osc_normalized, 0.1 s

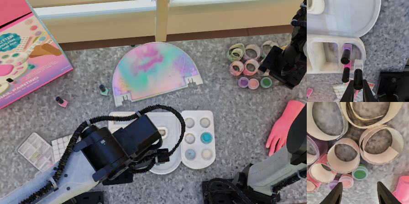R 299 -360 51, 0 0 -100, -64 -77 0, 53. L 100 73 100, 0 0 -100, -100 -2 0, 14. Camera 56 -4 815, 25 -2 -97, -9 -100 0

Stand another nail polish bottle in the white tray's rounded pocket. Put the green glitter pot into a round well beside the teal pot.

[0.001, -0.001, -0.015, 0.000, 0.000, 0.000, -0.15, 0.012, -0.005, -0.021, -0.003, -0.002, 0.001, 0.82]
